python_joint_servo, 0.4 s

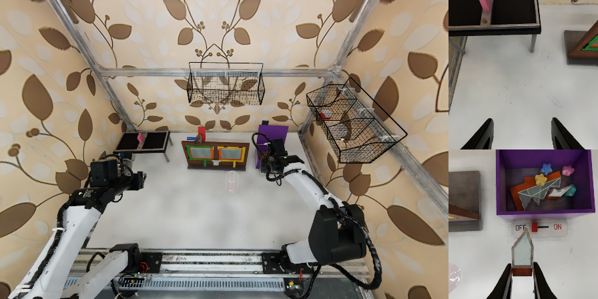R joints 9 87 65 -37 7 11, 378 -268 132, 52 -4 -85, -7 -100 0, 21. L joints 3 56 51 -42 2 2, 288 318 199, 70 0 -72, -1 -100 0, 59. Camera -55 -54 801, 63 0 -78, 0 -100 0
right.servo_j([0.155, 1.520, 1.137, -0.652, 0.126, 0.197])
right.gripper.move(0.021)
left.servo_j([0.052, 0.970, 0.890, -0.726, 0.039, 0.038])
left.gripper.move(0.059)

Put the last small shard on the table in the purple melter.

right.servo_j([0.054, 1.672, 1.263, -0.522, 0.078, 0.098])
right.gripper.move(0.016)
left.gripper.move(0.060)
